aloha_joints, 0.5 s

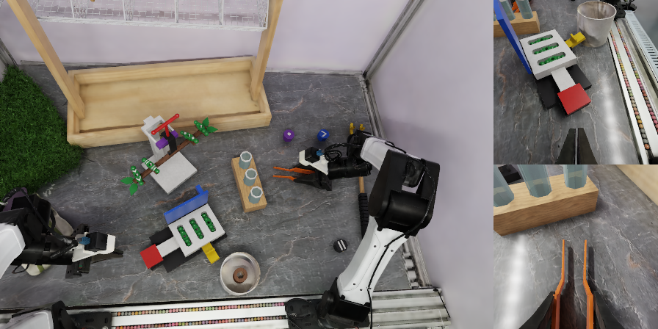R joints -17 127 79 -56 -55 -107, 371 -277 18, 12 81 -57, 99 -15 -1, 36. L joints 11 75 33 -64 56 111, 151 190 93, -1 -84 -55, -100 1 0, 0. Camera 5 -6 865, 42 -13 -90, -6 -99 11
[0.187, 1.316, 0.578, -1.116, 0.971, 1.931, 0.00, -0.290, 2.214, 1.372, -0.980, -0.955, -1.872, 0.39]

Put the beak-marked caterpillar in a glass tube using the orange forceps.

[0.187, 1.316, 0.578, -1.116, 0.971, 1.931, 0.00, -0.256, 1.610, 1.056, -0.859, -0.907, -1.358, 0.38]
